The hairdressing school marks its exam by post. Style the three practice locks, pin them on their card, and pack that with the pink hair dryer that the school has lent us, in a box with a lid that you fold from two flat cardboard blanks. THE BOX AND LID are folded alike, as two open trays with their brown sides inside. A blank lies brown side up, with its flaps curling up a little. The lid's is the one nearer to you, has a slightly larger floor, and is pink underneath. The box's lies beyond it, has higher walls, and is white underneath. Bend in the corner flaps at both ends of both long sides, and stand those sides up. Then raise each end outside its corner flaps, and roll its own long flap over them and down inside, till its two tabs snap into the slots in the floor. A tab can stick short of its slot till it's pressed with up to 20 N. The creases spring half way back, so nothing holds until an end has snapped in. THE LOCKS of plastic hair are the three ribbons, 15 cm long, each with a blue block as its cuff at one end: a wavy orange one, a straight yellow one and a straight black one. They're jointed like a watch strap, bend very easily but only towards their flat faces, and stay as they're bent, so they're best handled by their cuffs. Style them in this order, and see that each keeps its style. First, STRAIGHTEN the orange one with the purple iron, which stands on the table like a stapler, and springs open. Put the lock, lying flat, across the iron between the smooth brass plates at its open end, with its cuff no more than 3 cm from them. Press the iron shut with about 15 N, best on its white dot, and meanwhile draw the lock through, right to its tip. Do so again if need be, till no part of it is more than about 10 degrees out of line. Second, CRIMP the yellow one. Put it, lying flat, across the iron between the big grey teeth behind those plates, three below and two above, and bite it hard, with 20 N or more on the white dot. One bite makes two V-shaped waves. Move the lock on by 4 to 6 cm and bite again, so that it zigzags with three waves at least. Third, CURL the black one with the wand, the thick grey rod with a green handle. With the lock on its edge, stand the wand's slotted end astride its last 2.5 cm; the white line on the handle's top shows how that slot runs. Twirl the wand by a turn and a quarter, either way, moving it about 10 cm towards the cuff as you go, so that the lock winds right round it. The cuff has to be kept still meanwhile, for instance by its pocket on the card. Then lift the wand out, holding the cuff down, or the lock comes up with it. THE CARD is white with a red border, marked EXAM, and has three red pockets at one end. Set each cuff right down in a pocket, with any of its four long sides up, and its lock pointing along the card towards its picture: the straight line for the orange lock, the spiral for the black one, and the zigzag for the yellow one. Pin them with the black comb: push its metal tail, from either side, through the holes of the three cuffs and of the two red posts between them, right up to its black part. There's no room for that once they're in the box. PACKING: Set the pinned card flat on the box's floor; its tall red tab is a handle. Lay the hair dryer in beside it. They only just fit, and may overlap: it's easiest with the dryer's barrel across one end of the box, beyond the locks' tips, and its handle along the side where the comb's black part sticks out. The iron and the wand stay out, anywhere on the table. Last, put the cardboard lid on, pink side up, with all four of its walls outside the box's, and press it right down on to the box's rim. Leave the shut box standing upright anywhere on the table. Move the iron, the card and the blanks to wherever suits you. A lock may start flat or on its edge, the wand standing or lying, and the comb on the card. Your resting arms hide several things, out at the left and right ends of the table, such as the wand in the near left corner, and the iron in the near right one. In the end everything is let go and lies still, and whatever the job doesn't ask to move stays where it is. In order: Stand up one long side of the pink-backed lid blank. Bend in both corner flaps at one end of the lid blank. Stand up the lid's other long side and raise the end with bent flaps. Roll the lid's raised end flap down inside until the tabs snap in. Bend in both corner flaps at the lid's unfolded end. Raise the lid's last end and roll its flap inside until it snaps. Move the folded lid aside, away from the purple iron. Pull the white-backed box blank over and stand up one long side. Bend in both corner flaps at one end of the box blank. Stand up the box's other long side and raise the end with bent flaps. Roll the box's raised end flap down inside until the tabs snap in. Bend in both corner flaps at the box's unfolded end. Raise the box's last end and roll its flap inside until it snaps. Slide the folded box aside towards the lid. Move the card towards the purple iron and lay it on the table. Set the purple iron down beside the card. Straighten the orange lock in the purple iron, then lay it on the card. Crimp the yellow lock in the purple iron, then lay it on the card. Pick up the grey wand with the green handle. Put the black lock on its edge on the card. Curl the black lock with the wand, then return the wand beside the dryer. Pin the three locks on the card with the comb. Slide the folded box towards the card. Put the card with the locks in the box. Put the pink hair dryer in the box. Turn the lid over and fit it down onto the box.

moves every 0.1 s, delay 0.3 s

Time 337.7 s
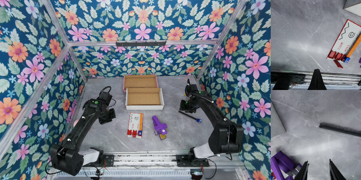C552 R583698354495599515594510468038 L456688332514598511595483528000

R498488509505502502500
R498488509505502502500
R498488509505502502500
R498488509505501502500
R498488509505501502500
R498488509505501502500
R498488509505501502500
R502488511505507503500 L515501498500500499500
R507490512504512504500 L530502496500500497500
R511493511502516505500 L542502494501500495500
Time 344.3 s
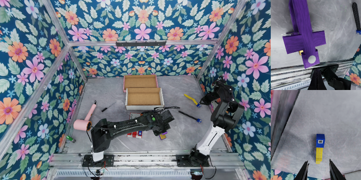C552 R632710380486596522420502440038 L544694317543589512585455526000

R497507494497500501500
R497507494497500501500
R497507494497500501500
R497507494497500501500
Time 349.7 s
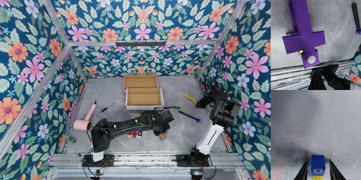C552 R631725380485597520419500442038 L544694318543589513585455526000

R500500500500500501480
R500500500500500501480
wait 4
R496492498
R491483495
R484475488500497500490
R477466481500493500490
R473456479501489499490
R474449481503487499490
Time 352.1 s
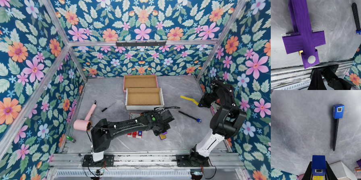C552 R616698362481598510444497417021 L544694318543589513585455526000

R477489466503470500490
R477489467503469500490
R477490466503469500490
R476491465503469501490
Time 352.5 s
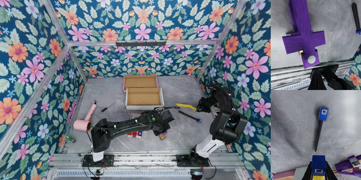C552 R608698352478598504468496405021 L544694318543589513585455526000

R477491464503470501490
R478491465503470502490
R480496468503473501490
R481500471503475501490
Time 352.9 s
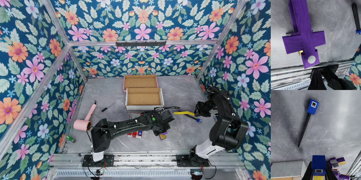C552 R602697342477597498495496400021 L544694318543589513585455526000

R485510477502480501490
R489517483503484501490
R495523491503489500490
R498523499505493499490
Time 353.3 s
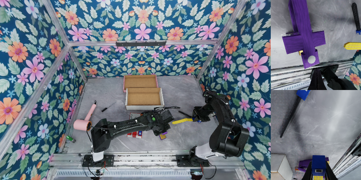C552 R595700332475596491520496402021 L544694318543589513585455526000

R500520505507495499490
R501512507507496499490
R501510506506497499490
R501509506505497499490
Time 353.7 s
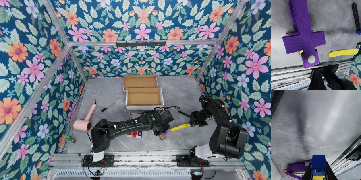C552 R594707329475596488525495403021 L544694318543589513585455526000

R500511503503498499490
R500510503503498499490
R500509503503498499490
R500508502503498499490
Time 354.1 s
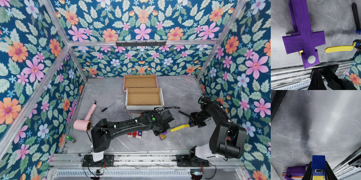C552 R594711330475596491526497403021 L544694318543589513585455526000

R500508502502498499490
R500507502
R500505502
R500502501
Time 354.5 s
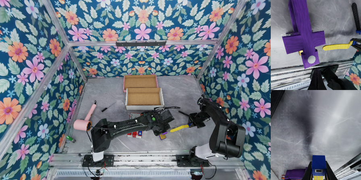C552 R594714330476597491526498404021 L544694318543589513585455526000

hold
hold
hold
R487500495 L500505500501500497500
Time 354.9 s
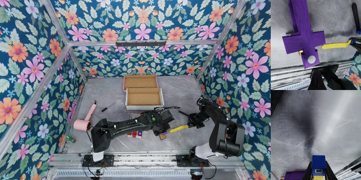C552 R594715331476597491527498404021 L544694318543589513585455526000

R474501490 L501511499502500495500
R464500486501499500490 L500517498502500493500
R462498488 L500514498503500492500
R462498490502504501490 L503500500503500491500
R461500491502506501490 L503492500503500492500
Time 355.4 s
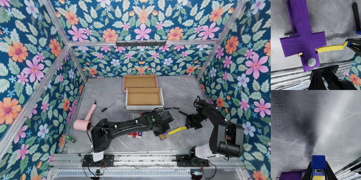C552 R587717327477597488532496405021 L543699317544589513585455526000

R459501492502507502490 L502492500502500495500
R460500493502507502490 L499495498
R472499498502507502490 L497496497
R475499499503508502490 L496497497
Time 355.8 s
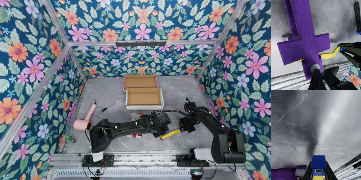C552 R573718322479597488535496406021 L545700318550585515582448525000

R477499499503507502490 L496497497
R476499497502505502490 L495497497
R482498500502505503490 L495497497
R486498501502506503490 L495497497
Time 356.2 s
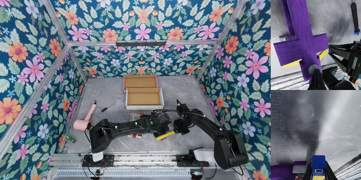C552 R566719320479597489533496406021 L545700318550585515581448525000

R487499500502505502490 L495497497
R486499499502503502490 L496497497
R487498500502503502490 L496498496
R491498501502503502490 L497498497
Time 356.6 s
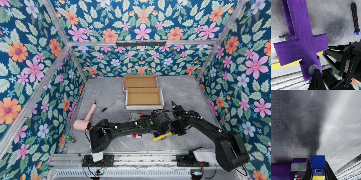C552 R561720319479597490531497405021 L545700318550585516581447525000

R492500501501503502490 L498498498
R492502501501503502490 L498498498
R492503500501502502490 L498499498
R494502500 L498498498
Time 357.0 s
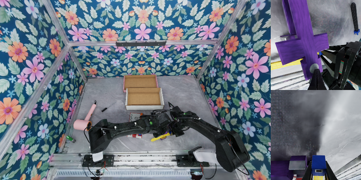C552 R559720319478597490530497405021 L545700318550585516581447525000

R496501501 L498498498
R497500502 L498498498
R497500501 L498498498
R498500500 L498498498
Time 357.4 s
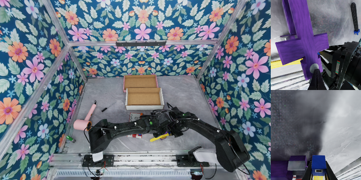C552 R557721319478597491530498405021 L545700318550585516581447525000

R498499500 L498499498
R498499500 L498499498
R498499500
R498499500
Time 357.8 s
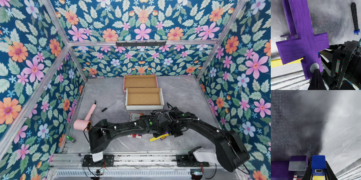C552 R557721319478597491529498404021 L544700317550585516581447525000

R498499500
R498499500
R498499500
R498499500
R498499500 L501507499
L501515498
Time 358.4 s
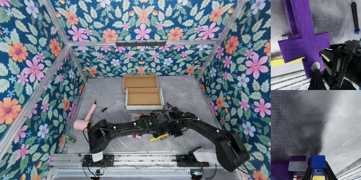C552 R557721319478597491529498404021 L544700317550585515581447525000

L502520496
L503524495
L503526495
L503527494
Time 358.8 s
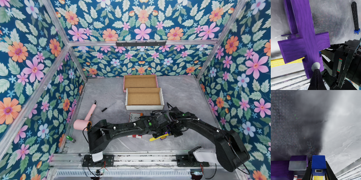C552 R557721319477597491528498404021 L544702316552584516580446525000

L503528495
L503529495
L502531495498500503500
R500500500 L501534496498500504500
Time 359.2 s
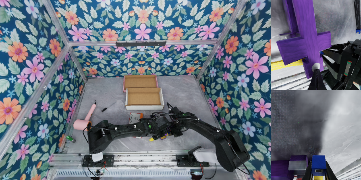C552 R557721319476597491528498404021 L545705315553583516579444524000

L495538495497500507500
L490541494496500511500
L484544493496500513500
L479548492495500516500
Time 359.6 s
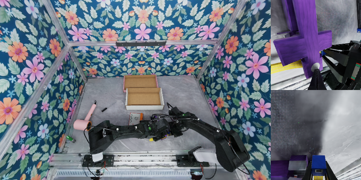C552 R557721319476597491528498404021 L545708314554583516579444524000

L473551492494500518500
L469555490493500521500
L469551491494500520500
L470549491494500519500
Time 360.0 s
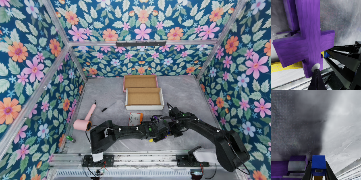C552 R557721318476597491528498404021 L545712313553583515580445525000

R507501503 L470547492494500519500
R514501505 L469547492494500519500
R519501506 L470546492494500519500
R525501508 L469547492494500519500
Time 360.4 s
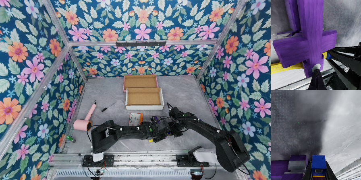C552 R557721318476597491529498404021 L545712313552584515580445525000

R529501508501499496490 L469547491494500519500
R530502507501498496490 L469546491494500519500
R527501505500496496490 L469546491494500519500
R526501504499496497490 L469547491494500519500
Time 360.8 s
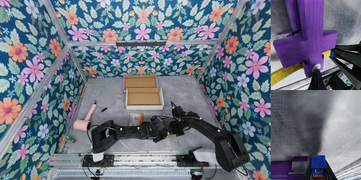C552 R562721321473596492525500403021 L546712313553584515580445525000

R526501504499496497490 L469546491494500519500
R526501505498496497490 L469546491494500519500
R526499506499495497490 L469547491494500519500
R525499507499495497490 L469547491494500519500
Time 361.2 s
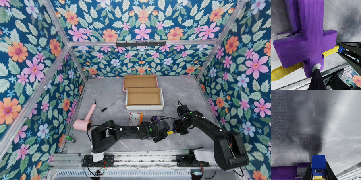C552 R569721323473596493525500403021 L546712313553584515580445525000

R525499507499495497490 L469547491494500519500
R525499506499495498490 L469547491494500519500
R525499506499496498490 L469547491494500519500
R525498506499496498490 L469546492494500519500
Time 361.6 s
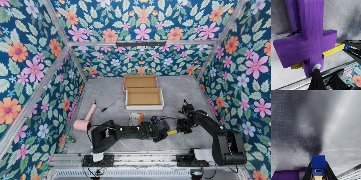C552 R575721325474596493525500403021 L546712313553584515580445525000

R525498506499495498490 L469547491494500519500
R525499506498495498490 L469547491494500519500
R525499505498496498490 L469546491494500519500
R525499505498496498490 L469547491494500519500
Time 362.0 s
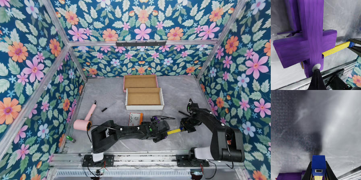C552 R583721327474596494525500403021 L546712313553584515580445525000

R525499504498496498490 L469546492494500519500
R525499504498496499490 L469547492494500519500
R518500502498496499490 L469547491494500519500
R511499500498496499490 L469546491494500519500
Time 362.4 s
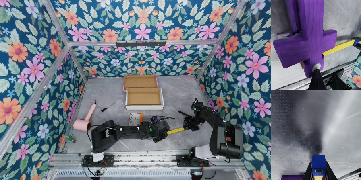C552 R590721329475597494525500403021 L546712313553584515580445525000

R505499498498496499490 L477536494496500515500
R504499499498497499490 L485525497497500510500
R504499499498497499490 L492514499499500506500
R504499499498498499490 L500504502500500502500
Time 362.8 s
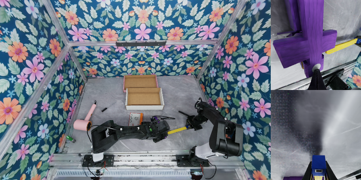C552 R592721330475597494527501404021 L546712313553584515580445525000

R506496499498498499490 L498495504
R507492498498498499490 L496487506
R507490498498498499490 L496480507
R507489497498498499490 L495478507
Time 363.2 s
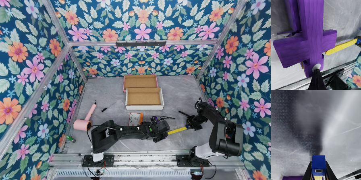C552 R592721330475597493527501404021 L546712313553584515580445525000

R507490497 L495482506
R506492497 L495491505500501503500
R506492498 L495494504500501503500
R506492499 L496495503499502503500
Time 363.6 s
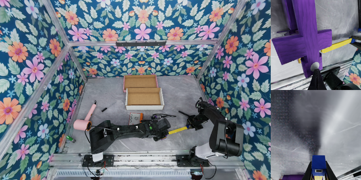C552 R593720329474596492527500404021 L546705315553583516579445525000

R507491499 L496494504499502504500
R507491499 L496493504499502503500
R507491499 L496493504500501503500
R506491499 L496492504
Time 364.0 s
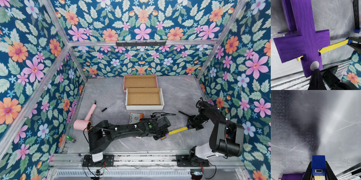C552 R593719329474596492528499404021 L545702315553584516580445525000

R506492499 L497494503500501503500
R506493499 L497496503
R506494499 L498498503
R505495500 L498499503
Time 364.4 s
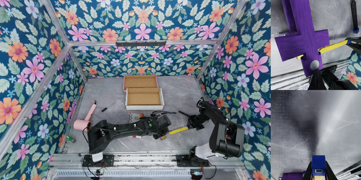C552 R594718329474596492528499404021 L545700316552584516580446526000

R505495500 L498500503
R505495500 L498500503
R505495500 L498500503
R505495500 L498500503
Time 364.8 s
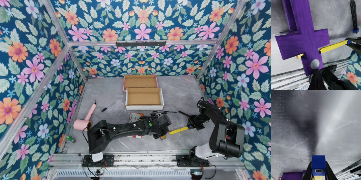C552 R594717329474596491528499404021 L545700316552584516580446526000

R505495500 L498500503
R505495500 L498500503
R504497500 L498500503
R502499499 L498500503
L499500503
L500500503
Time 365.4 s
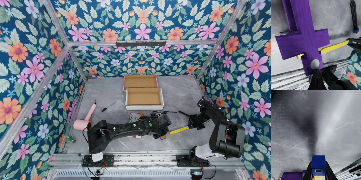C552 R595716329475597492529499404021 L545700316552584516580446525000

L502500502
L503500501
L503500501
R487500497 L503500503498500504500
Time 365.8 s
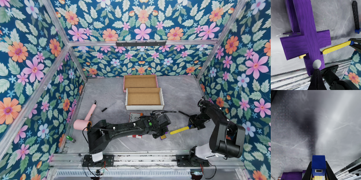C552 R595716329475597491529499404021 L543700316550585515582448525000

R473500494 L503500505497499509500
R461500491 L503501505497499508500
R456503488 L499510502498499507500
R458505489498504501490 L493517499498499507500
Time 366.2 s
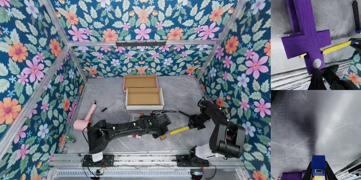C552 R591715328477597492532500405021 L545696317549586515582449526000

R458506490498506501490 L495516499498499505500
R457506491499506502490 L498514501499499504500
R456505491499507502490 L500513501499499503500
R462505496499507502490 L500513501
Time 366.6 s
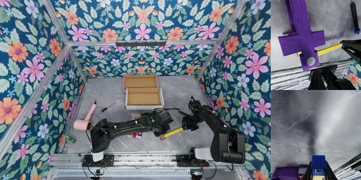C552 R580715325479597490535498406021 L544696317546588514584452526000

R467505501499507502490 L501513501
R476506509499507502490 L501513502
R481506514498507502490 L501513502
R483505518499505502490 L501512501
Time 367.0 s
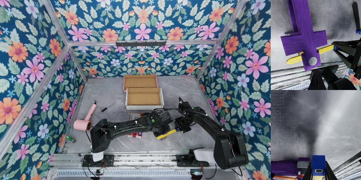C552 R567715324479597491535499406021 L544696317545588513584453526000

R483503520500504503490 L501513501
R485503516500503503490 L501513501
R486504512500503503490 L501513502
R487505509500502502490 L501513501
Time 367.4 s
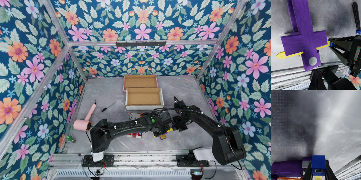C552 R564716328479597491532498405021 L544696317545588513584453526000

R486505509 L501512501
R488504508 L501513501
R489505506 L501513501
R489507502 L501513501
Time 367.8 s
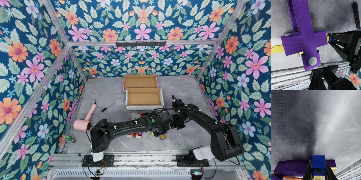C552 R562716330478597491531499405021 L544696317545588513584453526000

R488508501 L501513501
R490508501 L501513501
R493508500498502502490 L501511501
R495507499498502501490 L501506502
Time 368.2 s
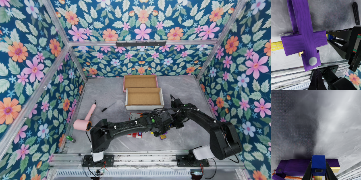C552 R560717331478597493531500405021 L544696317545588513584453526000

R495507499498502501490 L501502502
R495507498498502501490
R495507498
R495507498
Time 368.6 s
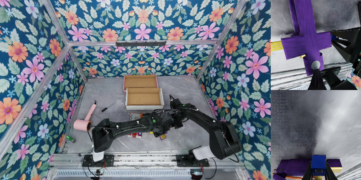C552 R559717332478597493531500405021 L544699317543589513585455527000

R495507498
R496507498
R497506497
R498504497
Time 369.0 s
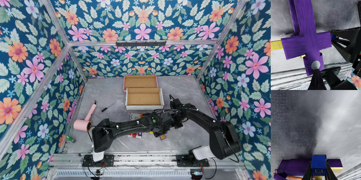C552 R559717332478597493530500405021 L544699317543589513585455527000

R498504496
R498504496
R499504496
R499504496
